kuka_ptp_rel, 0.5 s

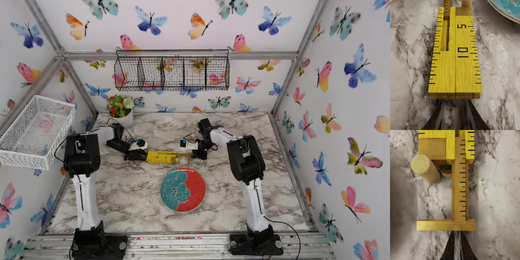R joints 22 129 94 -41 -26 -61, 407 -59 20, 1 49 -87, 100 -7 -2, 7. L joints 3 136 95 -56 47 98, 412 202 14, -6 -73 -68, -100 6 2, 31. Camera -121 -63 884, 63 -1 -77, -1 -100 0

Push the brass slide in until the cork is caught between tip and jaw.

R: PTP_REL {A1 1.61, A2 1.15, A3 1.94, A4 -0.01, A5 0.35, A6 1.72}
R: GRIP(6.0)
L: PTP_REL {A1 -0.02, A2 0.10, A3 -0.26, A4 0.19, A5 -0.04, A6 -0.02}
L: GRIP(30.0)
